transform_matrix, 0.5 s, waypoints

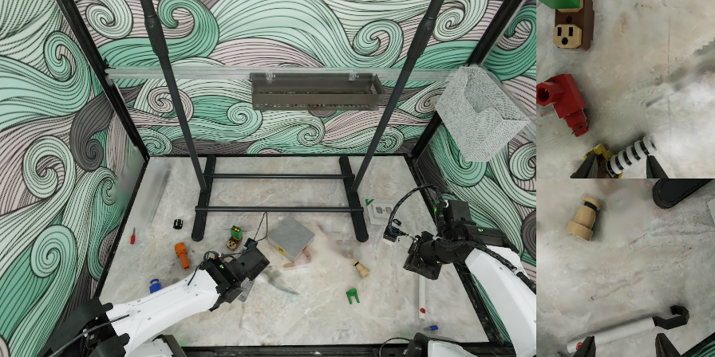R 228 -323 143, 24 7 -97, 82 -55 16, 40. L 208 163 69, 41 6 -91, -39 -89 -23, 34. Camera -52 74 844, 63 -1 -78, -1 -100 1
right matrix: 0.522 0.818 0.240 0.228 0.831 -0.551 0.072 -0.323 0.191 0.162 -0.968 0.143; gripper: 0.040
left matrix: 0.828 -0.386 0.407 0.208 -0.447 -0.893 0.063 0.163 0.339 -0.234 -0.911 0.069; gripper: 0.034

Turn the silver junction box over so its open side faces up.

right matrix: 0.524 0.817 0.240 0.228 0.830 -0.553 0.071 -0.323 0.191 0.162 -0.968 0.143
left matrix: 0.517 -0.562 0.646 0.234 -0.726 -0.687 -0.016 0.132 0.453 -0.460 -0.764 0.073
